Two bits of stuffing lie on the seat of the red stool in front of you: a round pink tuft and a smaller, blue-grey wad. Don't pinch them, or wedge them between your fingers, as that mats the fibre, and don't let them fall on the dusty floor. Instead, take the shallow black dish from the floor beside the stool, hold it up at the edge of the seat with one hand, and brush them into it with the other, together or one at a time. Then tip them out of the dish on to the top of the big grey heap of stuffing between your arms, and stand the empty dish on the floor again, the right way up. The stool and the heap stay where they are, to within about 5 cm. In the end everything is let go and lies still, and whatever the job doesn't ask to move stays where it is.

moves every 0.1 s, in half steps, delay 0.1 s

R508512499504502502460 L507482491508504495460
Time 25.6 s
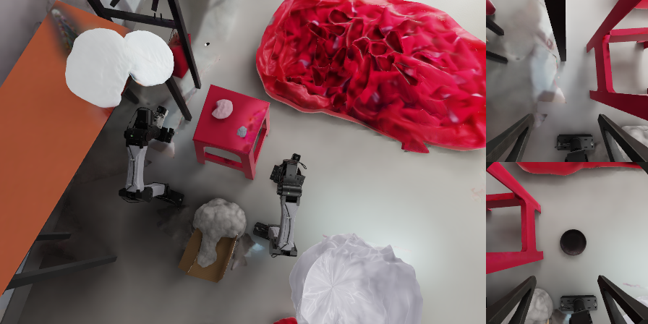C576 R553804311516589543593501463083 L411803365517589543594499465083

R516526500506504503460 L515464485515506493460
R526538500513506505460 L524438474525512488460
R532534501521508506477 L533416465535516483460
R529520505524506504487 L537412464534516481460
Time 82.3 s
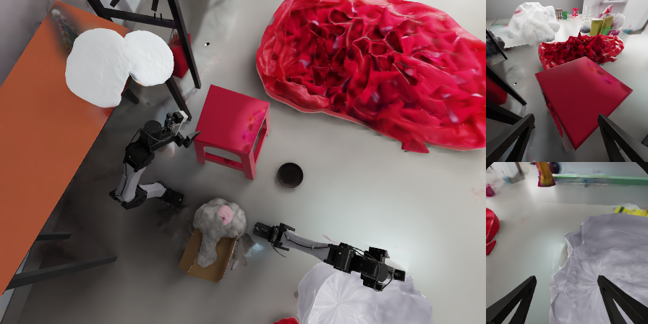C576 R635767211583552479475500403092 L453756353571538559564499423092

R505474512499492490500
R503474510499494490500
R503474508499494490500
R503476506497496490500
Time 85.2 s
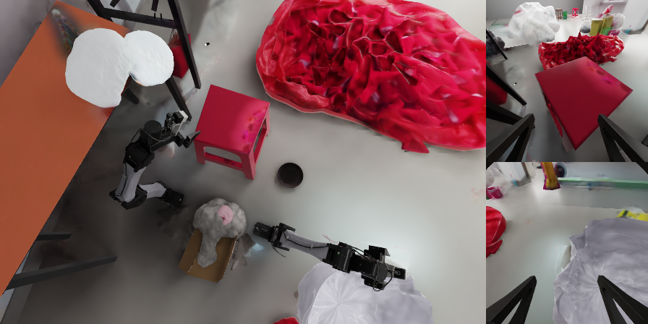C576 R635766213583552483479501402092 L453756353571538559564499423092

R504538496504502518500
R504536496504502518500
R504536496504502520500
R504538496504502520500
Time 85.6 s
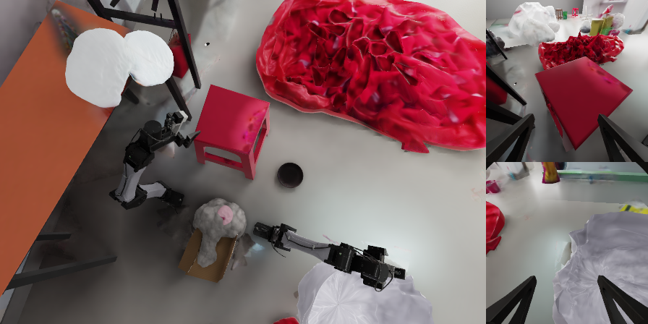C576 R635768213581556483479501402092 L453756353571538559564499423092

R502542498504502522500
R500540498504500520500
R502538498504500520500
R502538500502500518500
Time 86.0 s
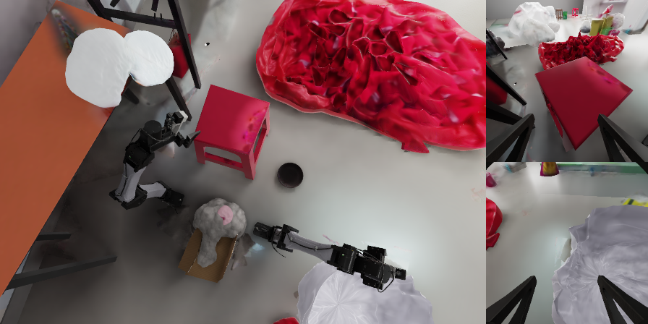C576 R635771213578560484479502402092 L453756353571538559564499423092

R502540500502500520500
R502536500502500518500
R502540500504500518500
R504540500504500518500
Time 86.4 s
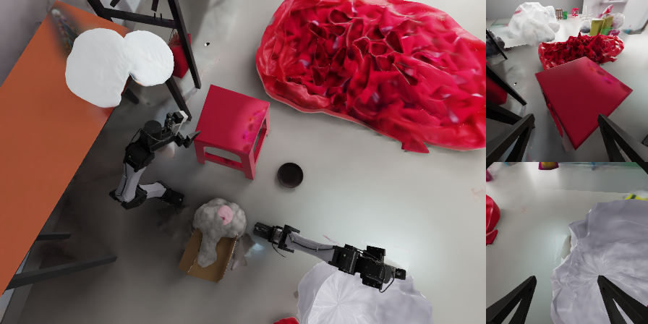C576 R635773213576563484479502402092 L453756353571538559564499423092

R502540500504500518500
R502538500502500518500
R502542500502500518500
R504544500502500518500
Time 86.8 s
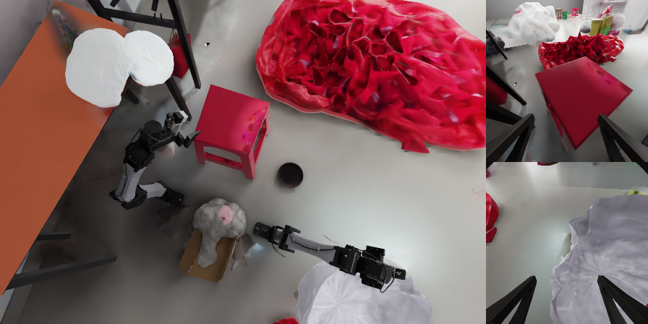C576 R635775213574565484478501402092 L453756353571538559564499423092

R504544500504500518500
R504550502504500520500
R504552502504500520500
R502554502504500520500
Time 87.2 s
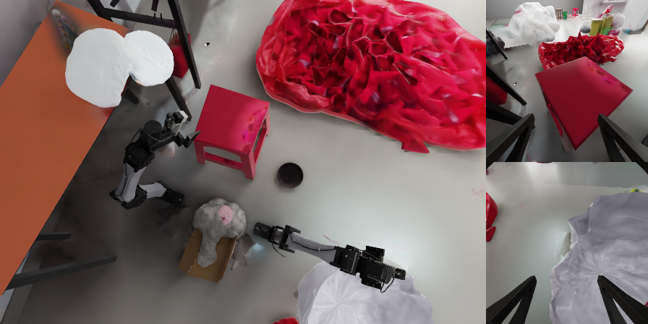C576 R635776213573566485478501402092 L453756353571538559564499423092

R502554502504500520500
R502548502502500518500
R502540502501500514500
R500540502501500514500
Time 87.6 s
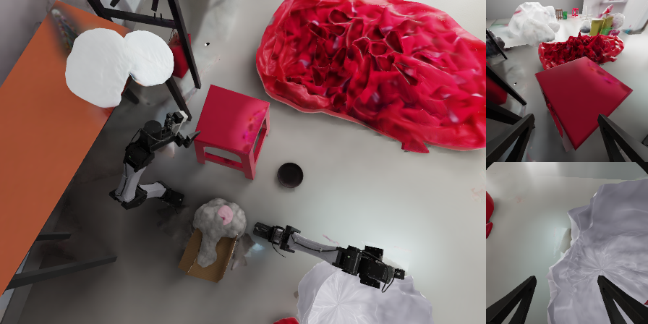C576 R635781213570570486478502402092 L453756353571538559564499423092

R500538502501500512500
R500528502501500510500
R500518502499500506500
R500508502
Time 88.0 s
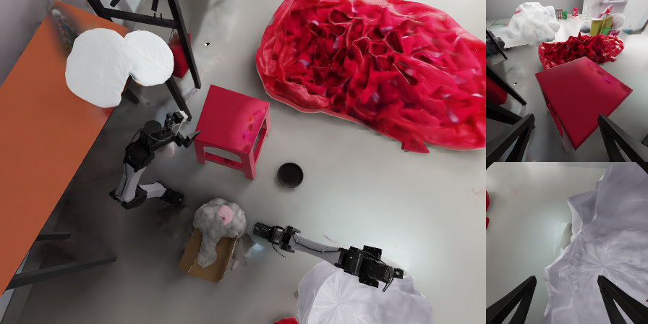C576 R635785213567573487478502402092 L453756353571538559564499423092

R500508502
R500504502
R500504502
hold
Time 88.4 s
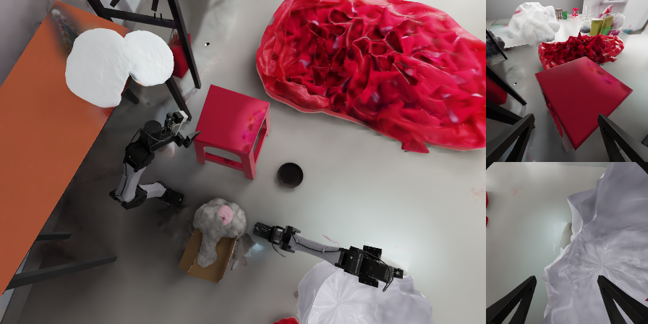C576 R635785213566574486478501402092 L453756353571538559564499423092

hold
hold
hold
hold
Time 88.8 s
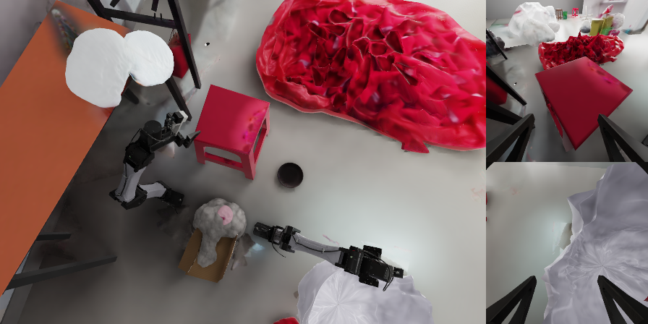C576 R635785213566573486478501402092 L453756353571538559564499423092

R498502500502500502495
R500502500502500502495
R500504500502500502495
R500502500502500502495
R500502502502500502495
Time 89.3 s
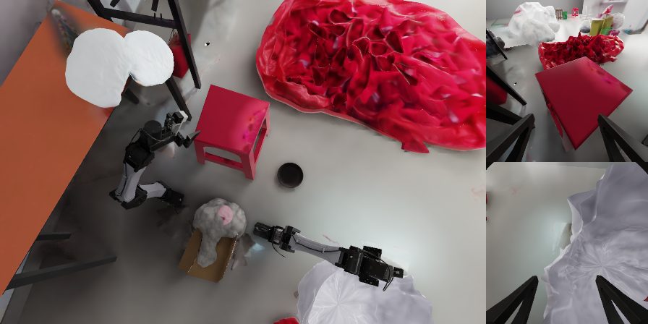C576 R635785213566573486478501402084 L453756353571538559564499423092

R498502502502500502495
R500502502500500502495
R498502500500500502495
R498502500500500502495
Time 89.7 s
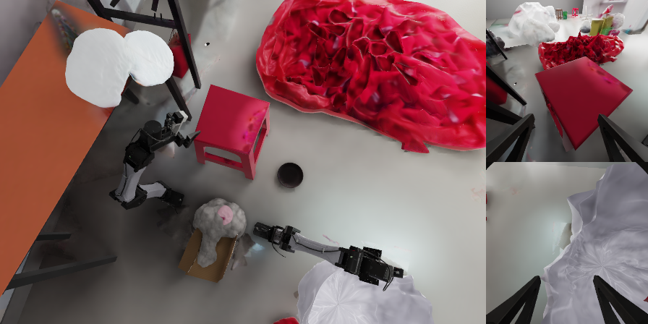C576 R635785213566574486478501402078 L453756353571538559564499423092

R500502500500500502495
R500502500500500502495
R502502500500500500495
R504502500500500500495
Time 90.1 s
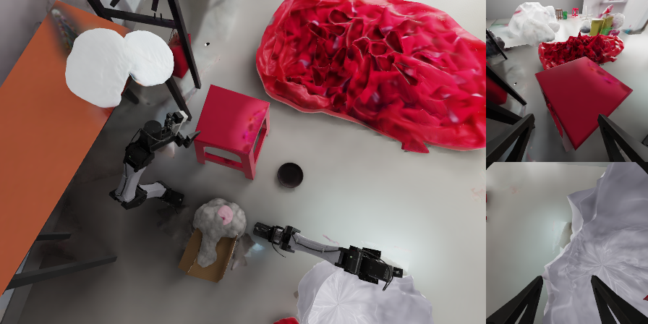C576 R634785213566574486478501402070 L453756353571538559564499423092

R504502500500500500495
R504502500500500500495
R504502500500500500495
R504500500500500500495
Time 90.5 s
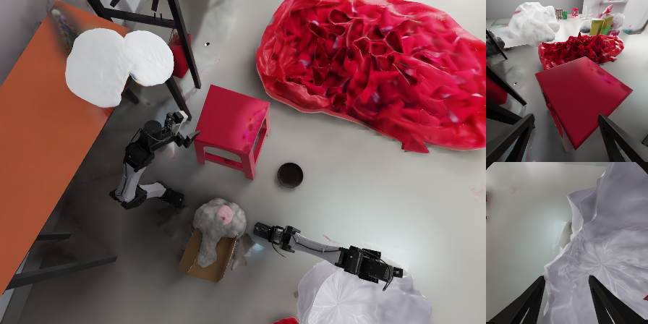C576 R634786213566574486478501402063 L453756353571538559564499423092

R504500500500500500495
R502500500500500500495
R500500500500500500495
R500500500500500500495
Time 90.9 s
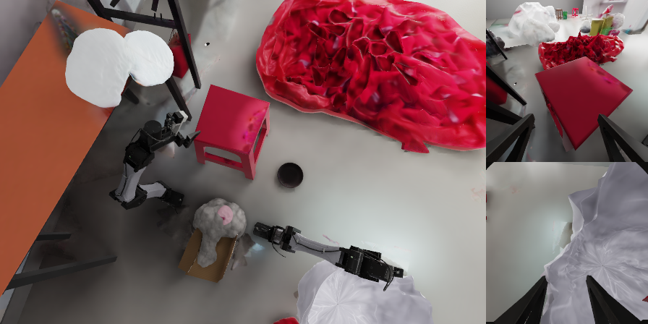C576 R635786213566574486478501402056 L453756353571538559564499423092

R500500500500500500495
R500500500500500500495
R500500500500500500495
R500500500500500500495
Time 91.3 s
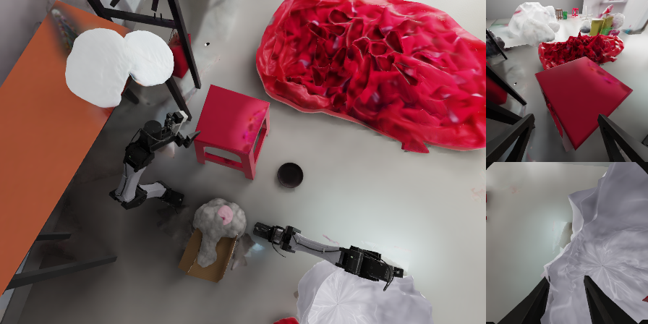C576 R635786213566574486478501402050 L453756353571538559564499423092

R500500500500500500495
R500500500500500500495
R500500500500500500495
R500500500500500500495
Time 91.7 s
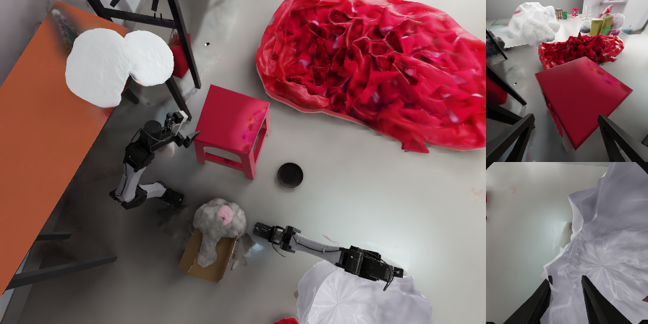C576 R635786213566574486478501402043 L453756353571538559564499423092

R500500500500500500495
R500500500500500500495
R500500500500500500495
R500500498500500500495
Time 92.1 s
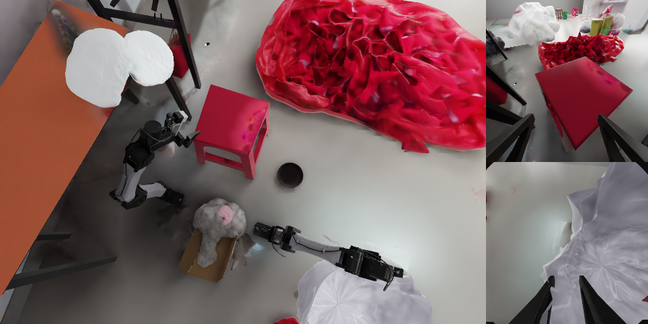C576 R635786213566574486478501402035 L453756353571538559564499423092

R500500500500500500495
R500500500500500500495
R500500500500500500495
R500500500500500500495
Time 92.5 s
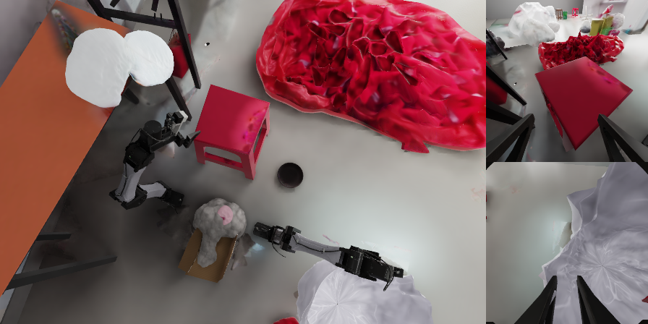C576 R635786213566574486478501402029 L453756353571538559564499423092

R500500500500500500495
R500500498500500500495
R500500498500500500495
R500502498500500500495
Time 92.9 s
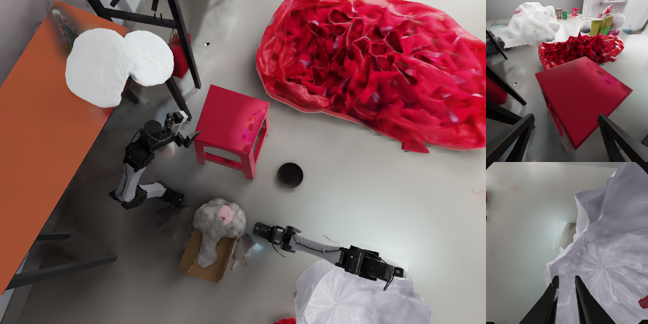C576 R635785213566574486479500402023 L453756353571538559564499423092

R500502498502500500495
R500502498502502500495
R500502498502502500495
R500502498500502500495
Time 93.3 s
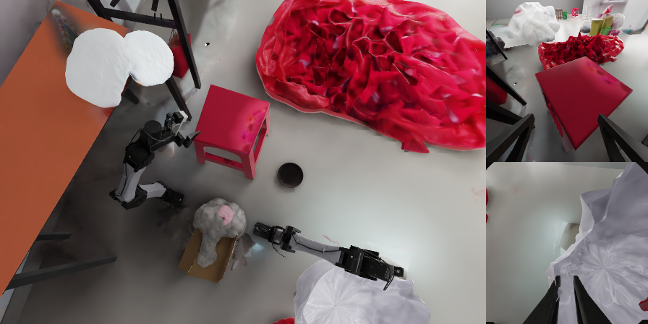C576 R635785214566574487480500402019 L453756353571538559564499423092

R500504496500502500495
R500504498500502500495
R500504498502502500495
R500504498502502500508
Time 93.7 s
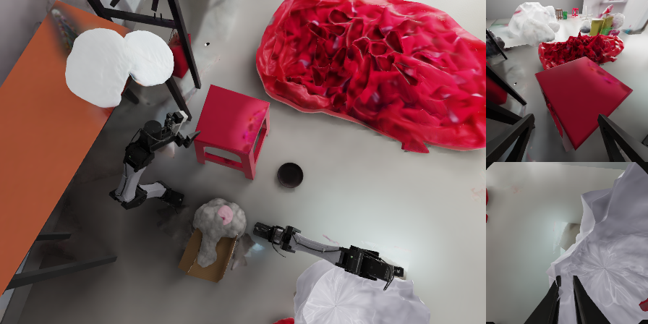C576 R635785214566574487480500402019 L453756353571538559564499423092

hold
R496502504500500500500
R491502509500498500500
R489500511
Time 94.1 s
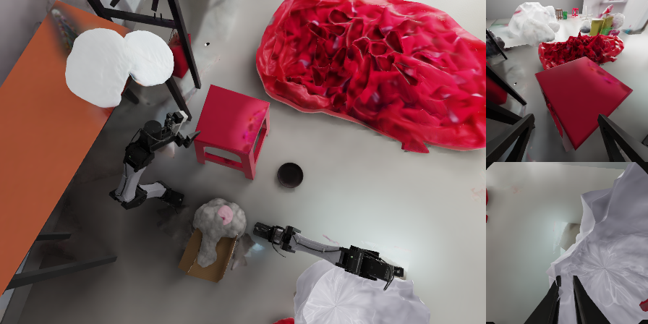C576 R635785214566574487480500402019 L453756353571538559564499423092

R487500511500496500500
R485498515
R482498520502494502500
R480498524502492502500
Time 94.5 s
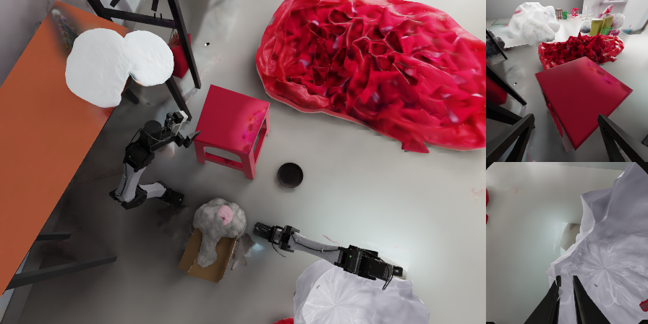C576 R635785214566573487480500402019 L453756353571538559564499423092

R478498524502492502500
R476498526500492502500
R475496529500490502500
R473496531500490502500
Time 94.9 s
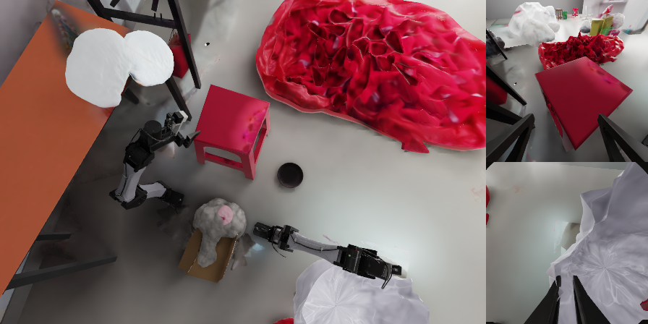C576 R634786215566574487481500402019 L453756353571538559564499423092

R471494531500490502500
R473494529500490502500
R471494531500488500500
R471494531500488500500
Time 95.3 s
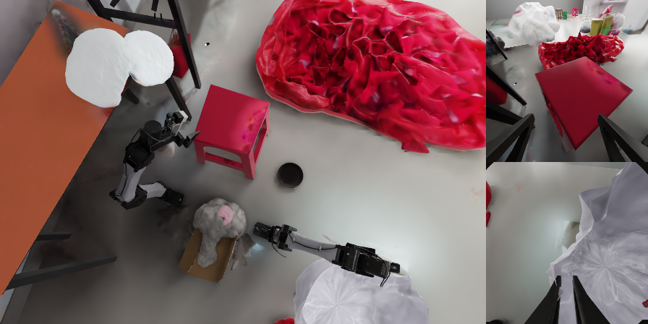C576 R632786217566574488482500402018 L453756353571538559564499423092

R469492535500486500500
R473492533500486500500
R475492533500486500500
R473492535500486500500
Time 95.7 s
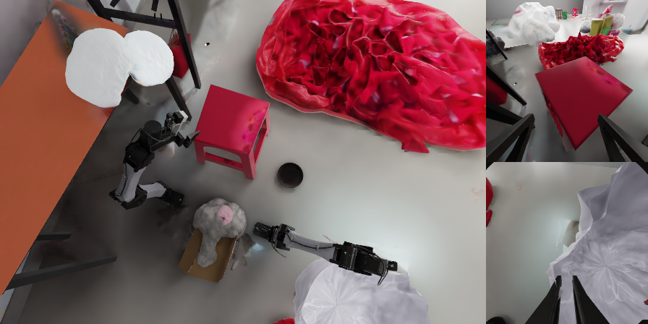C576 R630786219566574489483500401017 L453756353571538559564499423092

R471492537500484500500
R470490539500484500500
R467490537500484500500
R469488535500484500500
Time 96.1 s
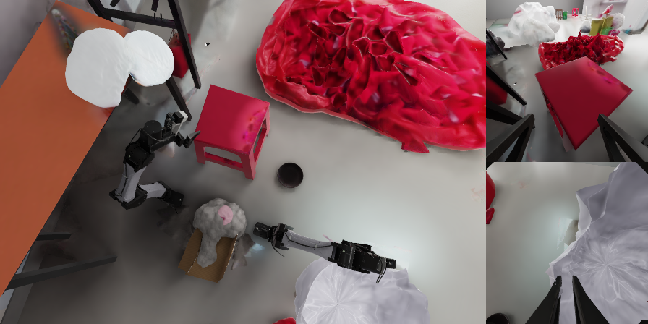C576 R629786221566574490485500401017 L453756353571538559564499423092

R469490535500484500500
R469490535500484500500
R468490539502484498500
R466488539502484498500
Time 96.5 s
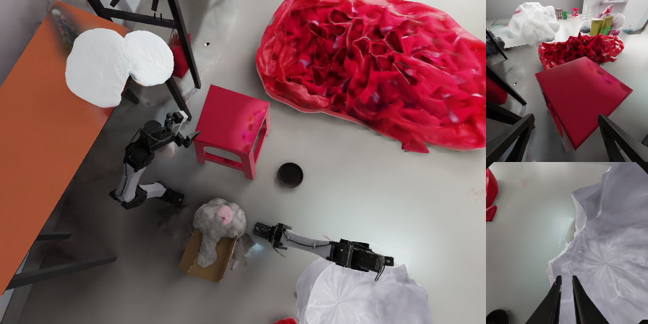C576 R628786223566575492488500401017 L453756353571538559564499423092

R467488535500484498500
R469486535500484498500
R469488537500484498500
R470488539500482498500
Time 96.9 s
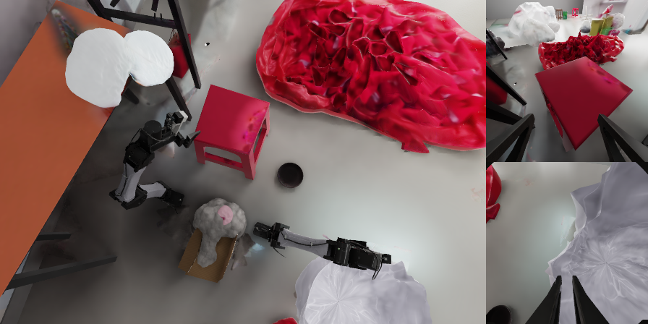C576 R626786225566574493490500401017 L453756353571538559564499423092

R468488539500482498500
R469488535500484498500
R469488535502484498500
R469488535502484498500
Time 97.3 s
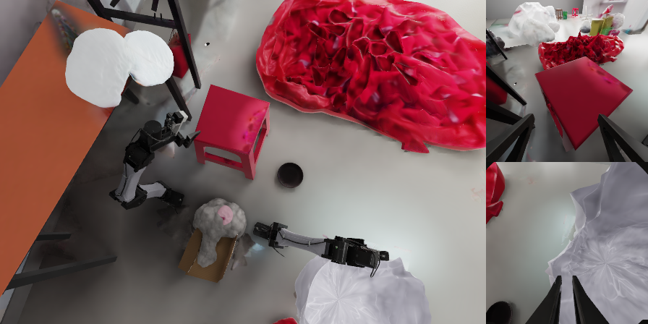C576 R624786227567574495492500400017 L453756353571538559564499423092

R467488537502484498500
R468488539500482498500
R469488537500482498500
R469490535500484498500
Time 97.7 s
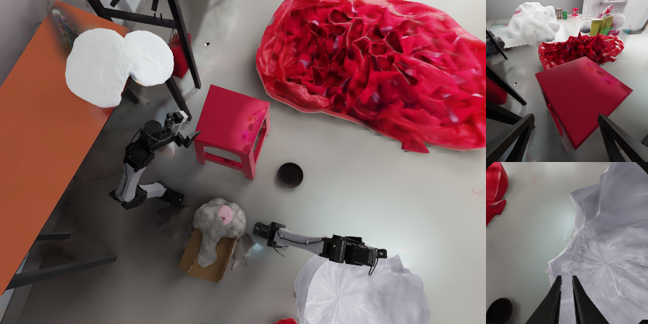C576 R622786229567574497495500400017 L453756353571538559564499423092

R467490535500484498500
R467492537502482498500
R465490535502482498500
R469490533500484498500
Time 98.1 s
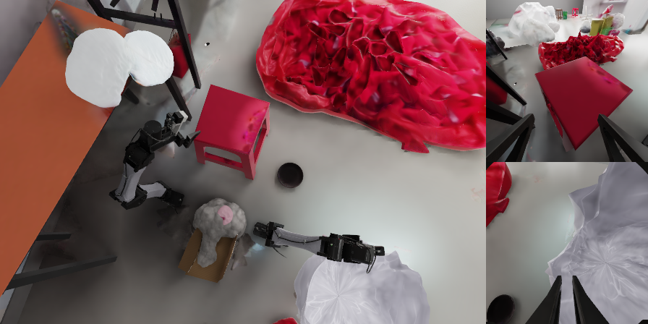C576 R620786231567574499498501400017 L453756353571538559564499423092

R469490533500482498500
R469490535500482498500
R467490535500482500500
R465490537500482500500
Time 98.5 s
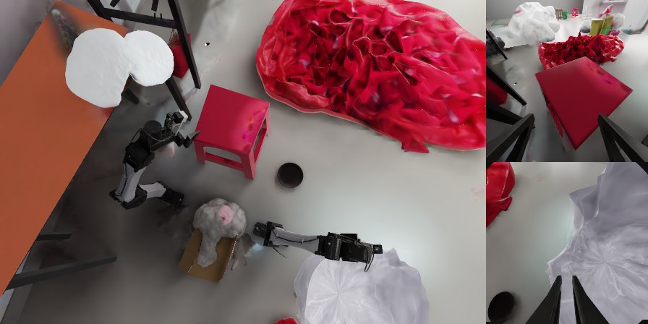C576 R619786233567574500500500400017 L453756353571538559564499423092

R467490533502484498500
R467488533502484498500
R465490533502482498500
R465490535500482498500
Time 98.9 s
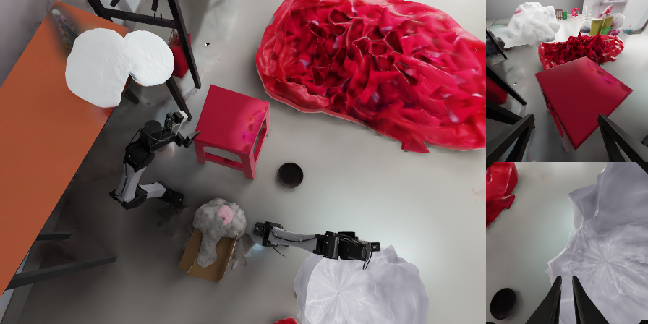C576 R617785235567574502502501400017 L453756353571538559564499423092

R465492537500482498500
R467492535500482498500
R472492527500484498500
R476492522500486498500
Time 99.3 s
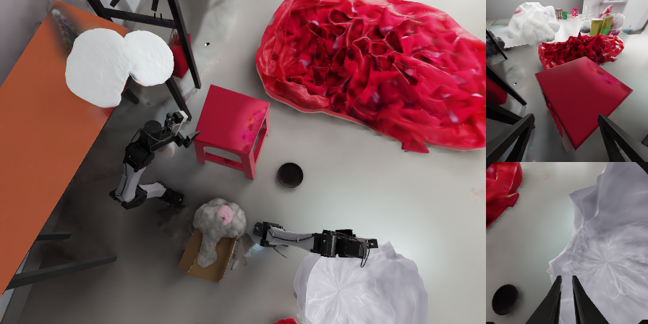C576 R615785237567574504505500400017 L453756353571538559564499423092

R478492522502488500500
R478492520502488500500
R480492520502488500500
R482492518500490498500
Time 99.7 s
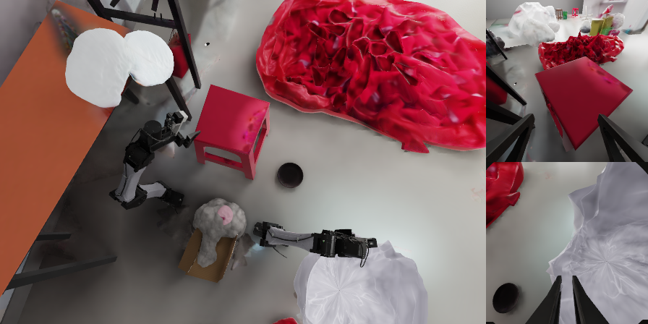C576 R614786238566575506507501400017 L453756353571538559564499423092

R487490513500492496500
R493490509
R498496502
hold
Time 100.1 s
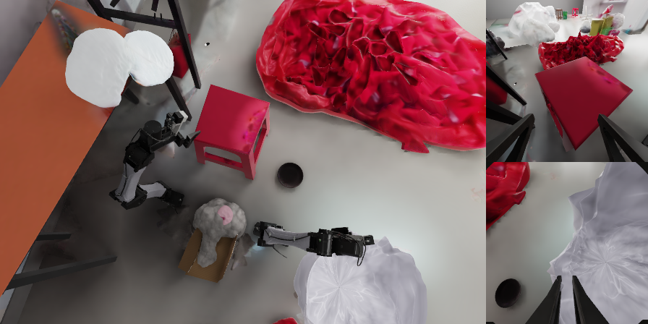C576 R612784240567574508511501401017 L453756353571538559564499423092

R504500498
R504500498
R504500498
R504500498
R504500498
R504500498
R504500498
R504500498
R504500498
R504500498
R504500498
R504500498
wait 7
R502498500500500500506
hold
R502498500500500500506
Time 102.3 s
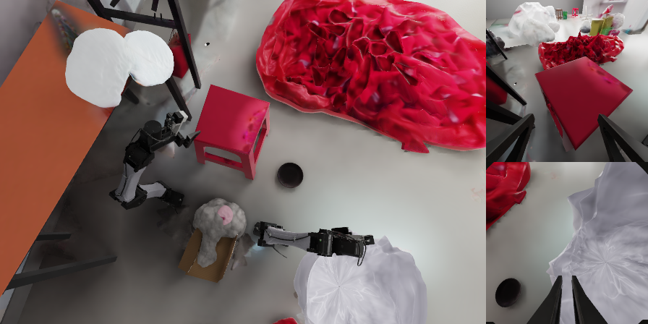C576 R612785240567574508511501401014 L453756353571538559564499423092

R500498500500500500506
hold
hold
hold
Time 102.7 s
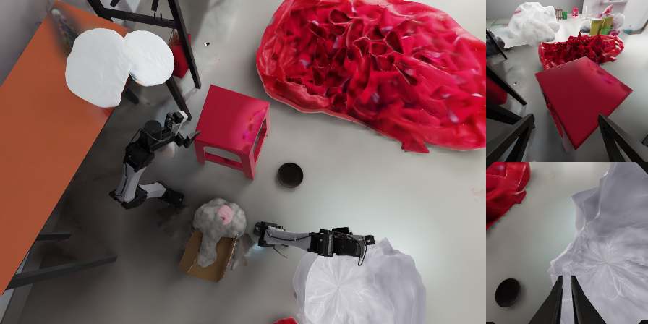C576 R613785240567574508511501401013 L453756353571538559564499423092

hold
R496498500500504500500
R496498500500506500500
R496498498500512500500
R496500498500516500500
R496500496500520500500
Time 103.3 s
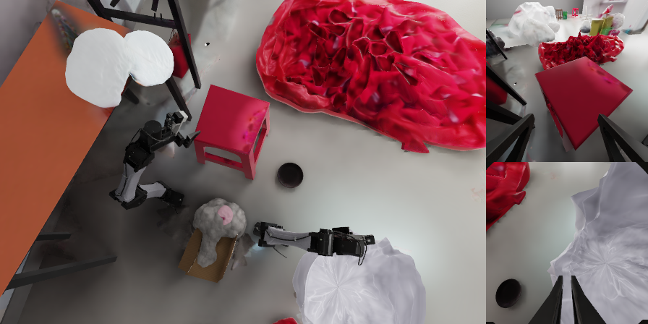C576 R613784240567574507509501400013 L453756353571538559564499423092

R495498494500522498506
R495498492500524498500
R493500491500524498500
R493500491500524498500
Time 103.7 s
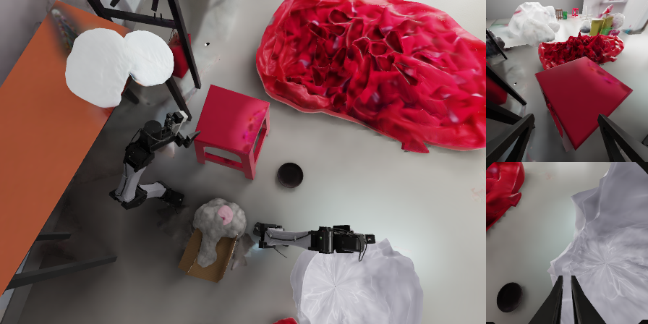C576 R613784241567574503503501400013 L453756353571538559564499423092

R491500489500522498500
R491500489500516498500
R491500489500512498500
R491502491498510500500
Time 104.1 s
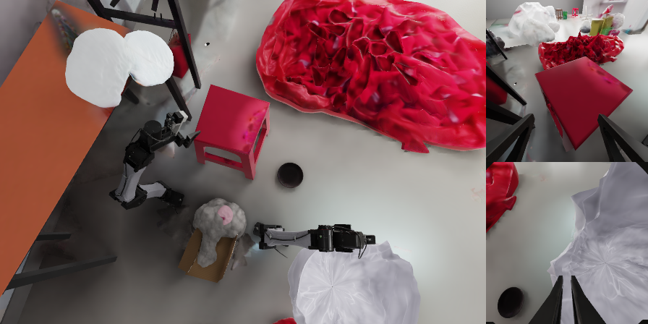C576 R613784240567574499497501400013 L453756353571538559564499423092

R491502493498508500500
R491502495498506500500
R494504497
R496506498
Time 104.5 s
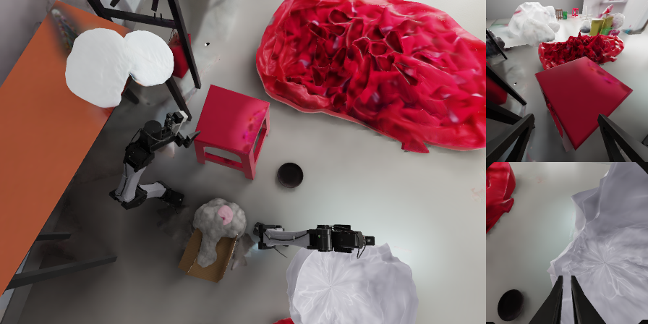C576 R612784240568573497494501400013 L453756353571538559564499423092

R500506498
R502506500
R502506500
R502506498
R502506498
R500506498
R500504498
R500504498
R500504498
R500504500
R500504500
R500504500
R500504500
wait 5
R500504500500500502540
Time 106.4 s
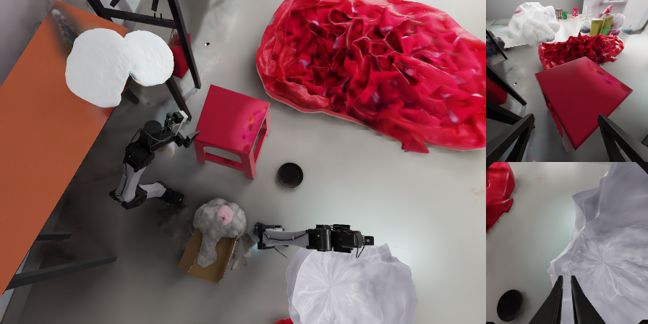C576 R612784240568574496494501400021 L453756353571538559564499423092

R500502500500500502540
R500500500500500500540
R498494502502500498540
R498492502502500498532
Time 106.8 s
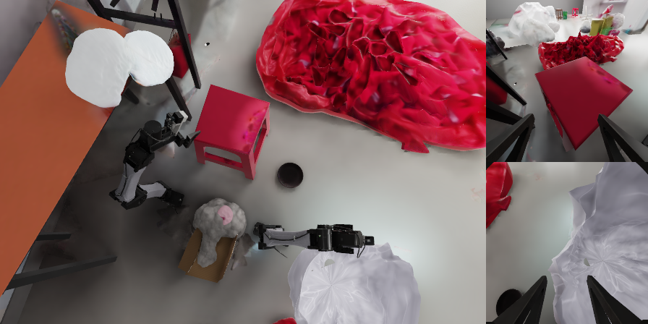C576 R612785239566575496494500400085 L453756353571538559564499423092

R498492502502500496512
R500490502
R500490502
R500490502
R500480502501500490500
R502470502501500486500
R502450500500500476500
R504430502499500468500
